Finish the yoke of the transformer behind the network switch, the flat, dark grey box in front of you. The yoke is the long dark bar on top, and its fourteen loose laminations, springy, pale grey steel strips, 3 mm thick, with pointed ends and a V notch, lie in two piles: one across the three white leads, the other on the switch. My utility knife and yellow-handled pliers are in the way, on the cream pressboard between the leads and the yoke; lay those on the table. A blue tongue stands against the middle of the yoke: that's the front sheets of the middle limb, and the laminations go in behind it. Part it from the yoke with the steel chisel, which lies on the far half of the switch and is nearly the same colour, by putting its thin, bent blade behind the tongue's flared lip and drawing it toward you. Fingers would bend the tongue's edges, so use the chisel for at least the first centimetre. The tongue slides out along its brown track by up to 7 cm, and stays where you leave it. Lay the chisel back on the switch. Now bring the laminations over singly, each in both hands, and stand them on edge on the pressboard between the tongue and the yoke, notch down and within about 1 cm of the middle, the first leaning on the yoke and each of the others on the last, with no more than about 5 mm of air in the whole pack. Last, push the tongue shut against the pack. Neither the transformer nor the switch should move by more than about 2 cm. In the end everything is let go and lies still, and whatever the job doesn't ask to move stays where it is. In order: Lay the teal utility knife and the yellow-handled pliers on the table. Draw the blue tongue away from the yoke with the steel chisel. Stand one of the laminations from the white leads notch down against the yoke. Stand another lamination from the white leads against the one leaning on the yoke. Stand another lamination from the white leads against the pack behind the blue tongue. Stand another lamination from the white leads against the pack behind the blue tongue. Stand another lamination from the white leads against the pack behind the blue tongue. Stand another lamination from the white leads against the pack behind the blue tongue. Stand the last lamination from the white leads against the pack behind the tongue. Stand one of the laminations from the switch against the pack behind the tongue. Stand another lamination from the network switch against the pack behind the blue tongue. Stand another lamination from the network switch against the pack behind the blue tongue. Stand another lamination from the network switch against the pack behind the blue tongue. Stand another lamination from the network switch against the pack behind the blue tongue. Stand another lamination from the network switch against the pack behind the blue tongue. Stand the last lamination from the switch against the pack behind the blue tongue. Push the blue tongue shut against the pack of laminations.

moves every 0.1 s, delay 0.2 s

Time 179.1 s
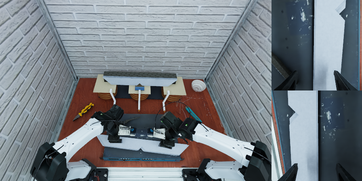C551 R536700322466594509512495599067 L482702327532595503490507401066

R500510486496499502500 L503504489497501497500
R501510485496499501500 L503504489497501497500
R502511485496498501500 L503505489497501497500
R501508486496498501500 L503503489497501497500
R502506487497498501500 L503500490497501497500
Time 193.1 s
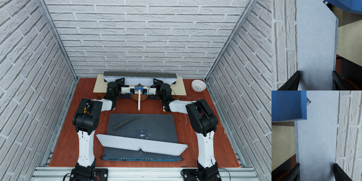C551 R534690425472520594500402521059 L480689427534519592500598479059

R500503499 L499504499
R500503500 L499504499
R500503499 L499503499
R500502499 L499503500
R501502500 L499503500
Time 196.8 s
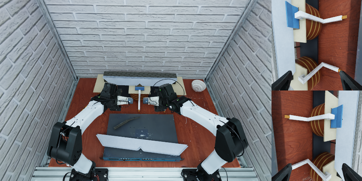C551 R532685380471574560501437578088 L477686381529576558497562421087

R501506443481501501500 L504498445483502497500
R502504454485501501500 L505495456487502497500
R503506452484501501500 L505496455487502497500
R504508450483502501500 L505498452485502497500
R504510443481501501500 L506499445483503497500
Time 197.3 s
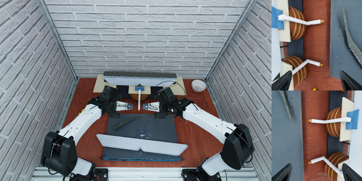C551 R531685366470583548502450587088 L476687367528584546497548412087

R503506453484501501500 L505497456487503496500
R505508454484502501495 L506501455487503496495
R506511452483503501495 L506504453486503496495
R506514444481502501500 L508506447484503497500
R505510454485502501500 L508502459487503496500
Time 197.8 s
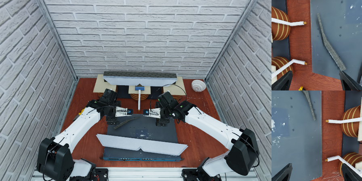C551 R532688351469589533503466594084 L477689352529591531496533406083

R506511455486503502487 L508504460487503496487
R507514454485504502487 L509509459487503496487
R509519448483504502492 L511513453485504496493
R507513459486503502500 L510506462489503496500
R507514460487503502495 L510506465489503495500
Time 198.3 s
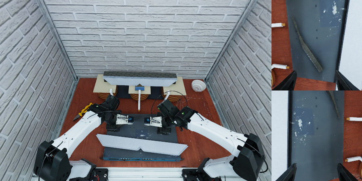C551 R533693336468593520505481598071 L479695339529594516494518402070

R506515460487504503495 L510507467490503495495
R507517458487503502500 L511510464489504495500
R506514463488503503500 L511508467490504495500
R503508474491503503500 L509502476493502495500
R502509481493502502500 L508502483495502495500
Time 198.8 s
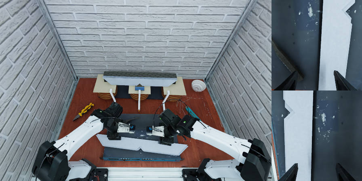C551 R535699324467594509509493599067 L481701329529596504491507401066

R501510485495502502500 L507503487497501495500
R502512487496501501500 L507505488497502495500
R502511488496501501500 L508504489498502495500
R501508489497500501500 L508502491498502495500
R500508489497500501500 L508502492498502495500
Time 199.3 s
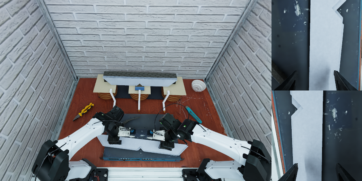C551 R536703321466594506511497599067 L481705326529596501491503400066

R501509489497500501500 L508502492498502495500
R502510489497500501500 L508503491498502495500
R502507490497500501500 L507501491498502495500
R502503491 L507499492498502496500
R501500492 L507496493498502496500
